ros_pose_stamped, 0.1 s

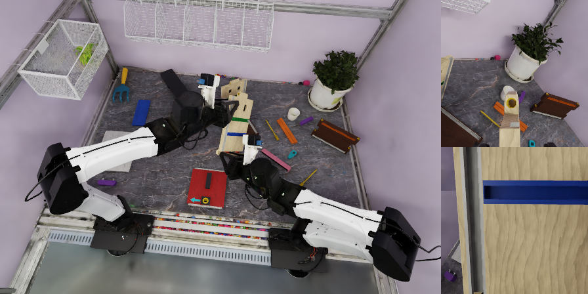R 213 -31 191, 67 68 -29, 43 -68 -60, 29. L 330 -28 314, 74 -64 -22, -50 -74 45, 34. Camera -160 -30 888, 50 3 -87, 10 -100 2
right_pose: {position: {x: 0.2128, y: -0.0315, z: 0.1913}, orientation: {x: -0.802, y: -0.047, z: -0.443, w: 0.399}}
right_gripper: {position: 0.0294}
left_pose: {position: {x: 0.3295, y: -0.0282, z: 0.3140}, orientation: {x: 0.776, y: -0.090, z: 0.515, w: 0.352}}
left_gripper: {position: 0.0342}

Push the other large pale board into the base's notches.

right_pose: {position: {x: 0.2127, y: -0.0316, z: 0.1909}, orientation: {x: -0.802, y: -0.047, z: -0.442, w: 0.398}}
right_gripper: {position: 0.0000}
left_pose: {position: {x: 0.3375, y: -0.0332, z: 0.3169}, orientation: {x: 0.771, y: -0.092, z: 0.520, w: 0.357}}
